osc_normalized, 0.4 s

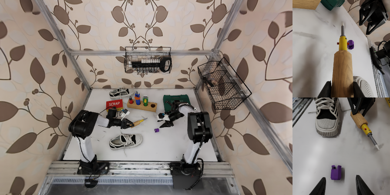R 285 -150 96, -16 77 -62, 98 21 0, 47. L 300 68 55, -1 -96 -29, -68 -21 70, 30. Camera -123 -57 912, 63 1 -77, 1 -100 -1

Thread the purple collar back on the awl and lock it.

[-0.055, -0.055, -0.085, 0.049, 0.010, -0.035, -0.02, 0.000, 0.000, 0.000, 0.000, 0.000, 0.000, 1.00]
